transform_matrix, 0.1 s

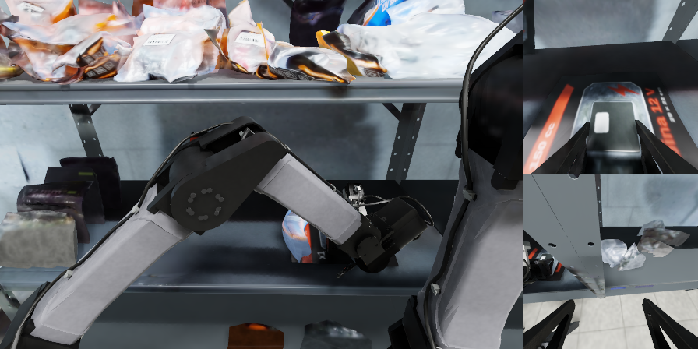R 108 -510 222, 82 -10 -56, -9 -99 5, 92. L 320 -235 24, 89 -4 -46, -5 -100 -1, 59. Camera -179 -60 434, 89 3 -46, 2 -100 -2
right matrix: 0.558 -0.093 0.825 0.108 -0.010 -0.994 -0.105 -0.510 0.830 0.050 -0.555 0.222; gripper: 0.092
left matrix: 0.462 -0.051 0.885 0.320 -0.028 -0.999 -0.042 -0.235 0.886 -0.006 -0.463 0.024; gripper: 0.059

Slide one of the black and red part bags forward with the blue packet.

right matrix: 0.557 -0.093 0.825 0.108 -0.011 -0.994 -0.105 -0.510 0.830 0.049 -0.555 0.222
left matrix: 0.466 -0.051 0.883 0.306 -0.035 -0.999 -0.039 -0.234 0.884 -0.013 -0.467 0.023; gripper: 0.077
